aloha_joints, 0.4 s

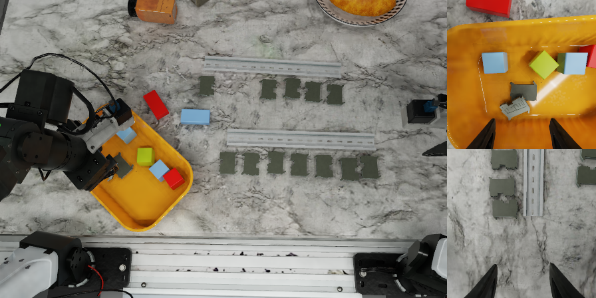R joints -22 87 60 -71 -23 -112, 228 -325 92, 2 39 -92, 100 -3 1, 54. L joints -10 61 41 -58 7 34, 188 251 83, 19 -15 -97, -71 -71 -3, 57. Camera 7 -6 712, 30 6 -95, 2 -100 -5
[-0.169, 1.065, 0.718, -1.006, 0.118, 0.602, 0.62, -0.384, 1.521, 1.047, -1.239, -0.395, -1.953, 0.58]

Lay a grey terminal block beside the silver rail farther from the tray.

[-0.189, 1.172, 0.612, -0.826, 0.107, 0.577, 0.63, -0.384, 1.521, 1.047, -1.239, -0.395, -1.953, 0.58]
